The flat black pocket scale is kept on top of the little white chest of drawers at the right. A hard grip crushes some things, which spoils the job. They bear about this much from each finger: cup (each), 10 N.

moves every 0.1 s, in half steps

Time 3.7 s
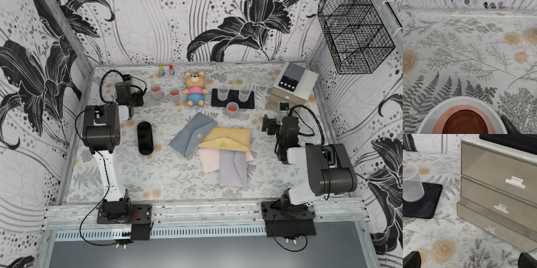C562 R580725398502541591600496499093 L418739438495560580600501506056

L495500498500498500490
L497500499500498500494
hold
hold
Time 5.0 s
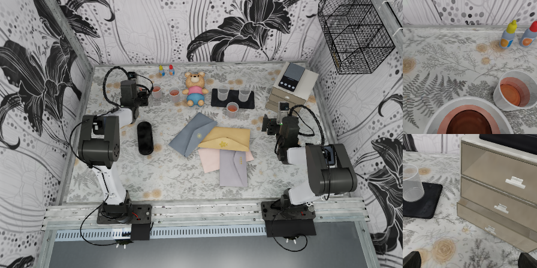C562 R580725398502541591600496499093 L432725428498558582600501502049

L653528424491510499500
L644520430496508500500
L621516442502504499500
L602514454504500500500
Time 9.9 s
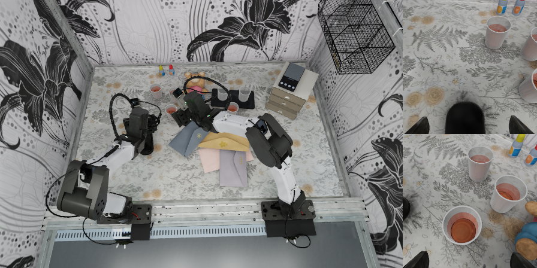C562 R475723405441559555569501572078 L437719393486559579599502516075

R497502497
R498502496
hold
hold
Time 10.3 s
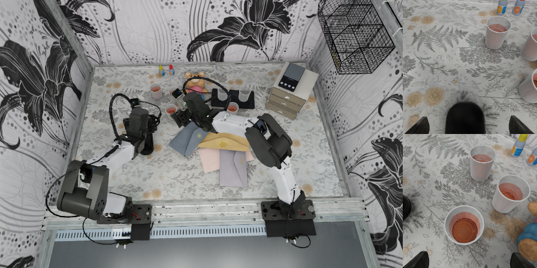C562 R475723404441559555568501573078 L437719393486559579599502516075

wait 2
R488508503
R476514504
R465534514
R462550524
R465562532500502500494
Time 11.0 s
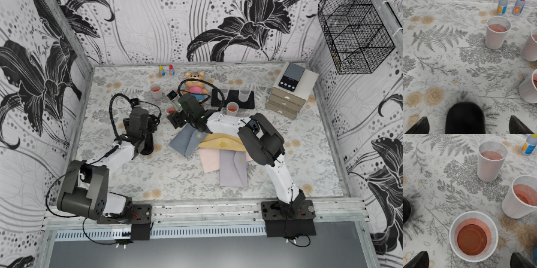C562 R469730406441561553567501574076 L437719393486559579599502516075

R468562537501504502494
R471544536504504505495
R472526533505504507500
R482502525506504508500
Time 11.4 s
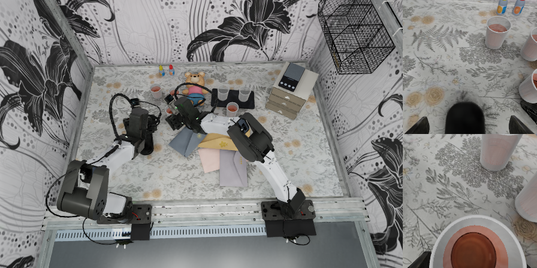C562 R465740409442563552567501574071 L437719393486559579599502516075

R487486521506504508500
R493482514505504507486
R495482513505504507486
R496486512505504507493
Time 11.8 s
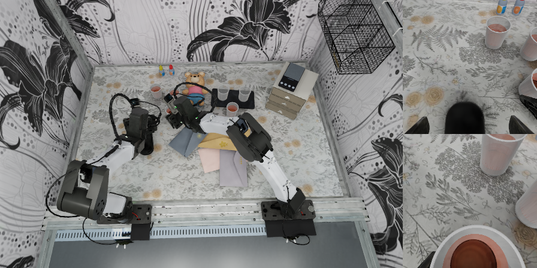C562 R465740410441562552567501574058 L437719393486560579599502516075

R498490512504504505500
R499490509504504505500
R501494508
R502498506501502502490
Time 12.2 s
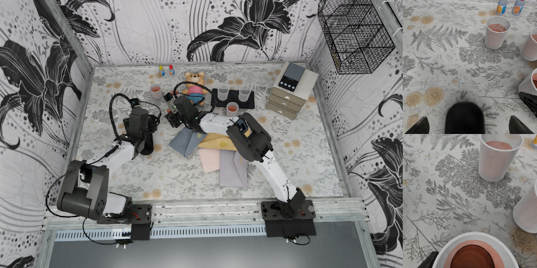C562 R464738411440559554568501574056 L437719393486560579599502516075

R503502503500502500490
R503504501500502500494
hold
hold
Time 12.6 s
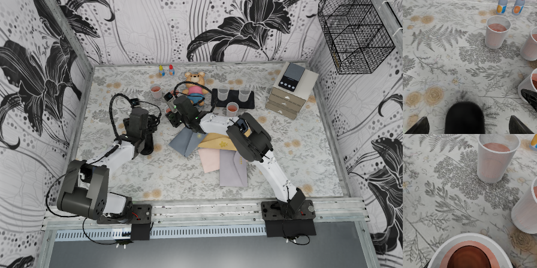C562 R464738411440559555568501573050 L437719393486560579599502516075

R502504499
R508486492
R512470487
R533434480
R551398472497502499500
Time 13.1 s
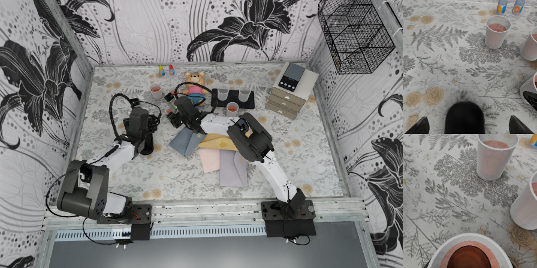C562 R466738409441560554568501573050 L437719393486560579599502516075

R587374486499512498500
R611354506503520503500
R644364529503528503500
R665386538501534502500
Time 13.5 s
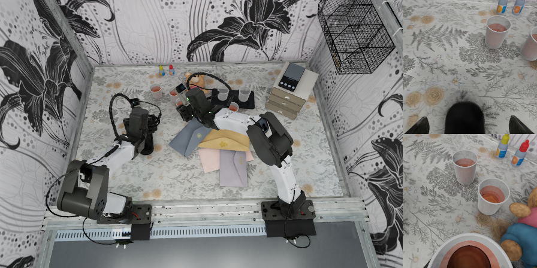C562 R481719411445558560575502566050 L437719393486560579599502516075

R670408534499534498500
R666416525497534497500
R659414519497532497500
R659410519497532499500
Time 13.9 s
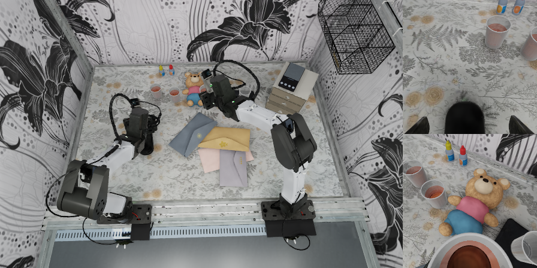C562 R506708418458558569586501551050 L437719393486560579599502516075

R663410517497532499500
R664416515497532499500
R665426512497532497500
R662432511495532498500
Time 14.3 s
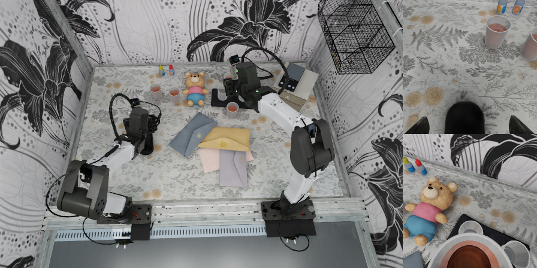C562 R532697424472558576594502534050 L437719393486560579599502516075

R663438513497532497500
R665436516499532498500
R665436516502532499500
R663440517503530501500
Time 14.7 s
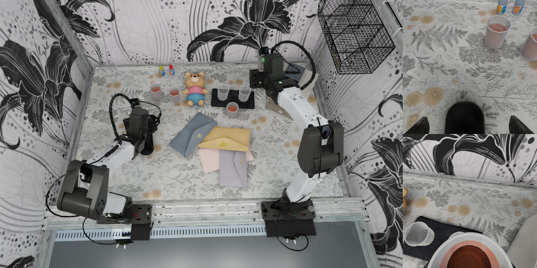C562 R559693430489561579599502513050 L437719393486560579599502516075

R648448513504526500500
R633458512504522500500
R594470507502514499500
R565478506501508497500
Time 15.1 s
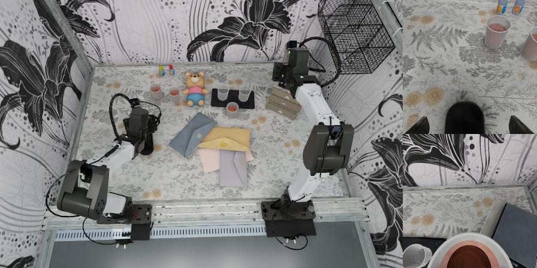C562 R582689434502559581600502496050 L437719393486560579599502516075

R529486501
R509496496
R500496496497494499500
R500492494497494499500
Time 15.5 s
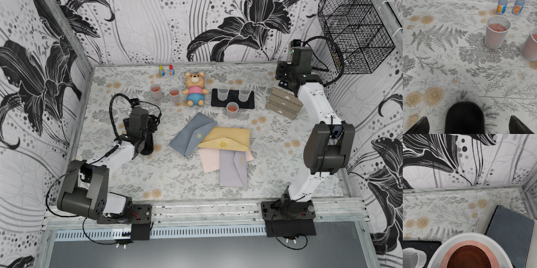C562 R584689434503559581600502495050 L437719393486560579599502516075

R500492494497494499500
R500492494
R500492496
R500492496
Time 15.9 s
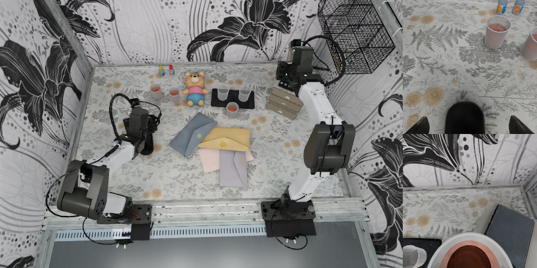C562 R584689434502560580600502496050 L437719393486560579599502516075

R499494498
R499494498
R500494500
R500494500
R502494499
R500494500
R500494500
R500494500
R500494500
R500494500
R500494500
R500494500
R500494500
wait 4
R520502511502504499500
R538506523502506499500
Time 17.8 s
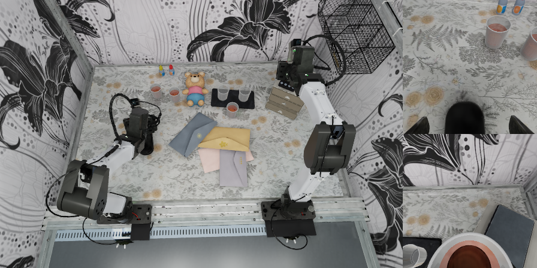C562 R585688434502559581600501497050 L437719393486560579599502516075

R568514545500512500500
R591532562498516501500
R580564562494512500500
R560588547491508499500
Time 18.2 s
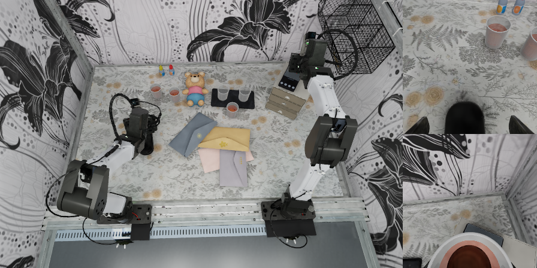C562 R598687442510557581599502487050 L437719393486560579599502516075

R527586528492502501500
R507568521
R497550514
R498548510
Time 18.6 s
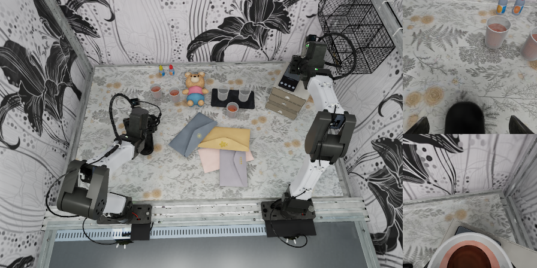C562 R601691444511557581599502486050 L437719393486560579599502516075

R499550507494496500500
R498550505494496500500
R498552505494498500500
R499550503492498501500
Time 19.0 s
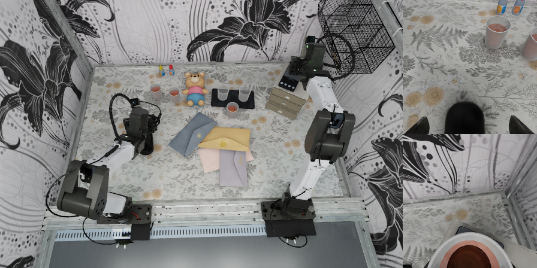C562 R600695445510558581599502487050 L437719393486560579599502516075

R501534502494498500531
R500514500497498499531
R500498500502500499518
R499494498
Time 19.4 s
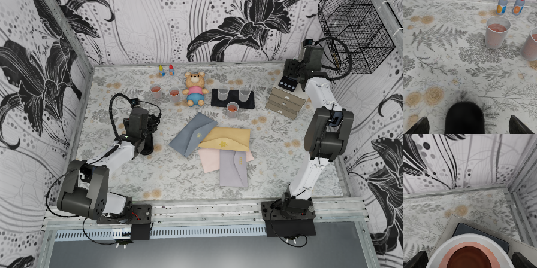C562 R600698445509559580599502487080 L437719393486560579599502516075

R499496498
R499494498
R501494497
R501494497
R501494497
R501494497
R499496498
R499496498
R499494498
R499494498
R499494498
R499494498
R499494498
R499494498
R499494498
R499496498
R499496498
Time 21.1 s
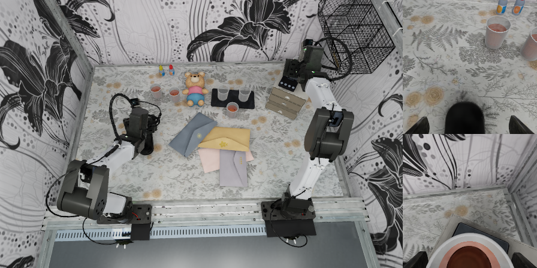C562 R600698445509559580599502487080 L437719393486560579599502516075

hold
hold
hold
hold
R500502500498500501468
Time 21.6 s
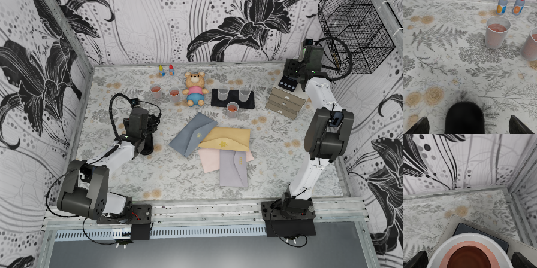C562 R600698445509559580599502487073 L437719393486560579599502516075

R500502500498500501468
R500502500498500501482
hold
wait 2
R499482492
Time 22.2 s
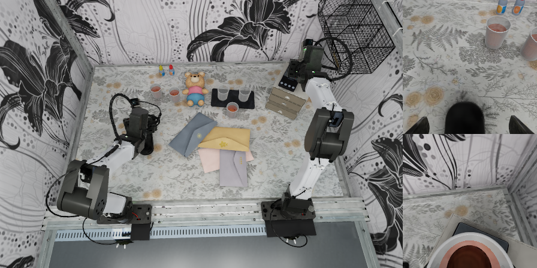C562 R600698445509559580599502487049 L437719393486560579599502516075

R497462482
R484436467500498500500
R471410460504496498500
R433422463506488500500
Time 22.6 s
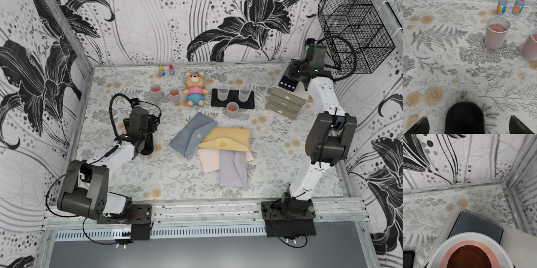C562 R599692439509562578599502488049 L437719393486560579599502516075

R398448467508480499500
R356496471504472498500
R336540468499468498500
R331554472500466500500
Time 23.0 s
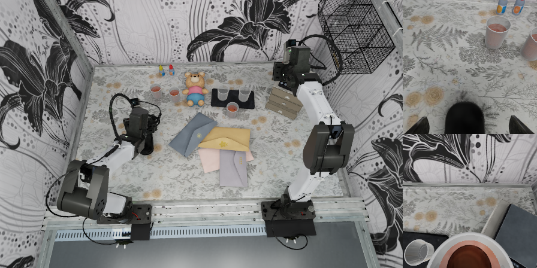C562 R576691432495562578600502504049 L437719393486560579599502516075

R333546478504468500500
R336526481511470500500
R335514484516470502500
R333514484516470502500
